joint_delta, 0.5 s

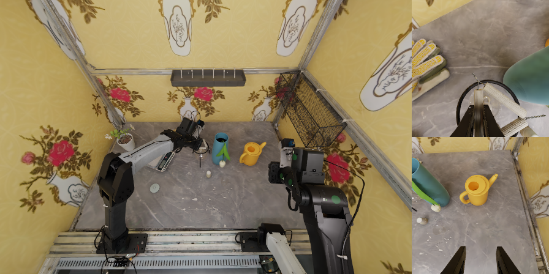R joints -5 46 69 -68 -1 0, 212 -324 293, 70 -6 -71, -8 -100 0, 34. L joints -36 118 100 -31 1 -1, 449 -19 148, 51 -39 -77, -58 -82 3, 9. Camera -60 -59 800, 64 0 -77, -1 -100 -1

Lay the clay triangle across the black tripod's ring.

R500500500500500500499 L500505476517491483491
